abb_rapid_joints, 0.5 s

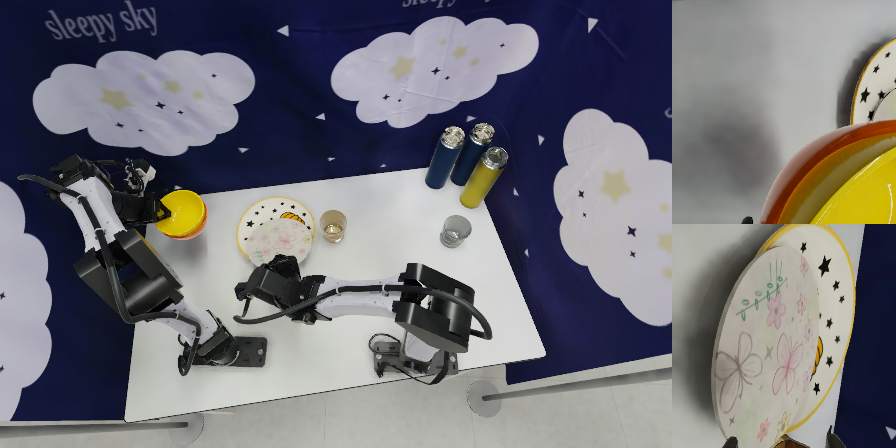R joints 75 90 49 -11 37 -47, 193 102 104, 70 33 -63, 61 17 77, 36. L joints 42 96 85 -74 27 38, 287 390 173, 37 -27 -89, 0 -96 29, 15. Camera -135 -46 937, 47 2 -88, 4 -100 0
T_ROB_R: MoveAbsJ [75.2,90.1,48.5,-10.8,37.1,-46.9], vmax, fine, tool0;
T_ROB_R: g_MoveTo 36.4;
T_ROB_L: MoveAbsJ [42.2,95.7,84.6,-73.7,27.1,37.9], vmax, fine, tool0;
T_ROB_L: g_MoveTo 15.0;

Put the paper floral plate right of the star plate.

T_ROB_R: MoveAbsJ [82.6,90.4,45.0,-10.6,49.9,-41.3], vmax, fine, tool0;
T_ROB_R: g_MoveTo 35.7;
T_ROB_L: g_MoveTo 11.4;
